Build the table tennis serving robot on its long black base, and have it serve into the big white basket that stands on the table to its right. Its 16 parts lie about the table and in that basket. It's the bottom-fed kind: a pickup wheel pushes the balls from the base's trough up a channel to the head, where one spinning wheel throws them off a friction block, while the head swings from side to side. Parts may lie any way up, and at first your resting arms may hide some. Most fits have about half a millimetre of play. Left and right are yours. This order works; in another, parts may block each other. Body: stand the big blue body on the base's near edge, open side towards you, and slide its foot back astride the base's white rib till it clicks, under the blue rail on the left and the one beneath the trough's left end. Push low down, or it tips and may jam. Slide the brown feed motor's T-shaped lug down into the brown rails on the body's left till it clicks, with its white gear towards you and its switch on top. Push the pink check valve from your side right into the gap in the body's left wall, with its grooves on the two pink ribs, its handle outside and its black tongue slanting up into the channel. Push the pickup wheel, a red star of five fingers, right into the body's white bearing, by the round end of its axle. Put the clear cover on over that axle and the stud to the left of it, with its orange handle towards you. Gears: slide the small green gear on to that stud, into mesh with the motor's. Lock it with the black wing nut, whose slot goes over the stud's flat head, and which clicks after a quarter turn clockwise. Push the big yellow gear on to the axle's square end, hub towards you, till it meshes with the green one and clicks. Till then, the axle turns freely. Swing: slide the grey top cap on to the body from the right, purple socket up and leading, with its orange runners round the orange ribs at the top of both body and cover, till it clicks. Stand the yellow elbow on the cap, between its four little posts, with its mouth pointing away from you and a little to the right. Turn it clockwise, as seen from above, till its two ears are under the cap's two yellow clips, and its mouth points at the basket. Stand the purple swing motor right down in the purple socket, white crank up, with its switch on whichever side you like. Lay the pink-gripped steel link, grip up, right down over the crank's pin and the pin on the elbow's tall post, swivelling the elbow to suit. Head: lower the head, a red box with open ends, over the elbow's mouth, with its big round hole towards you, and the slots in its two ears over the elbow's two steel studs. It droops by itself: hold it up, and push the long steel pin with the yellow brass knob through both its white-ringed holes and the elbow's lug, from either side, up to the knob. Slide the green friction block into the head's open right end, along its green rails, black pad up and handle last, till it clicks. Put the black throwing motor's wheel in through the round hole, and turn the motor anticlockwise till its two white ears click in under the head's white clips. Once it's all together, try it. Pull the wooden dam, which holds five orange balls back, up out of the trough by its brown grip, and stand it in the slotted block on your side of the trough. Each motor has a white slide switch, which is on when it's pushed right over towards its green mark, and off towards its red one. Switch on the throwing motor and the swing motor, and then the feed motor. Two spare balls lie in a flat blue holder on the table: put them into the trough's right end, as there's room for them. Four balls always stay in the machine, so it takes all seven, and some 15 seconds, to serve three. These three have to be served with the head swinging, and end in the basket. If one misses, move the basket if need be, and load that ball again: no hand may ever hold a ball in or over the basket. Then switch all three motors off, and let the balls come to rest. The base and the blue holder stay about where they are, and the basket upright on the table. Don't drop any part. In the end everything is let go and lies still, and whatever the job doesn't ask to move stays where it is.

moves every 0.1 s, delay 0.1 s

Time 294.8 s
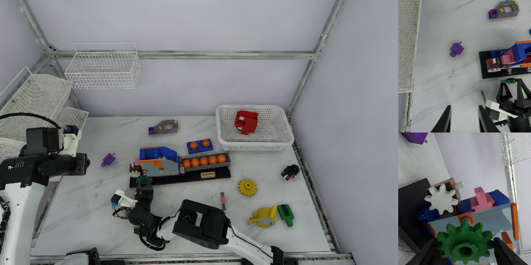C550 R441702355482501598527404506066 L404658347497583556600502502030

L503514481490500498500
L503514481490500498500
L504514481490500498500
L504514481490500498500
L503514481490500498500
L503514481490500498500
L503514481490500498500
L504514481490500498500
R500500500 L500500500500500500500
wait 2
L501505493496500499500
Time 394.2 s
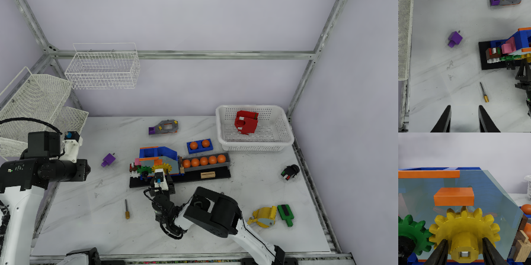C550 R460700366484496599599498516041 L405661342498586550600501503031

R502502499
R502502499
R502501499
hold
R501501494
R502500488
R502500482
R503498481
R503493486
R504491489501501504500
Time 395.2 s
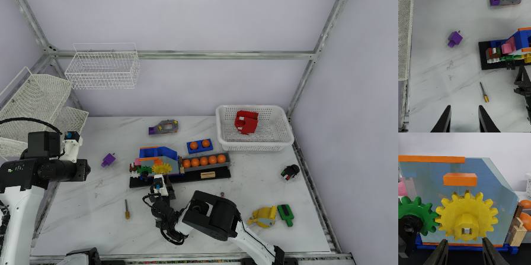C550 R460703361483498599598495517041 L405661342498586550600501503031

R505489491501501504500
R504488491501501504500
R503487490501501504500
R503484491502501505500
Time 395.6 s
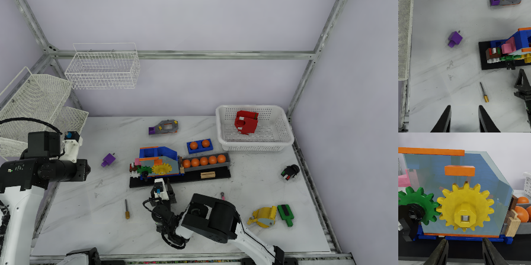C550 R461704357483498599598493517041 L405661342498586550600501503031

R503484491502501505500
R503483494502501505500
R502483496501501505500
R502483498501501505500
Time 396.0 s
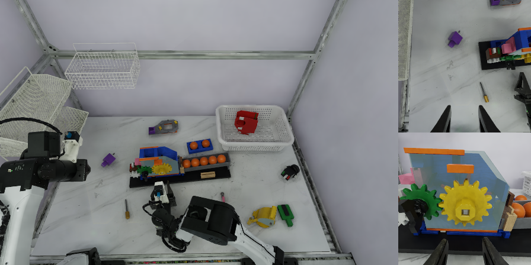C550 R461705355483498599598494517041 L405661342498586550600501503031

R502483499501501504500
R501484500501501504500
R501484500501500504500
R500485500501500504500
